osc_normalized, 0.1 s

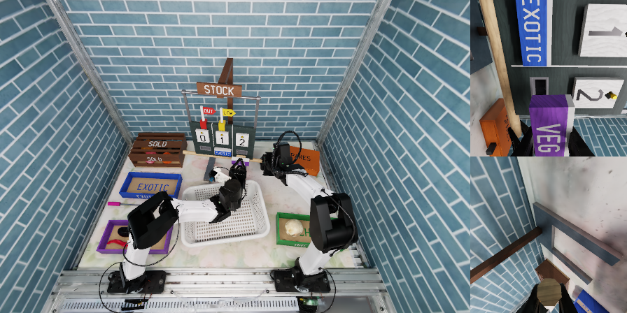R 461 -186 163, 71 32 -63, -68 10 -72, 18. L 397 -79 228, 99 -16 3, -2 3 100, 33. Camera -126 -51 893, 64 -1 -76, -1 -100 1

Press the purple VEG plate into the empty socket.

[0.000, 0.000, 0.000, 0.000, 0.000, 0.000, 1.00, 0.025, -0.001, 0.001, 0.000, 0.000, 0.000, 1.00]
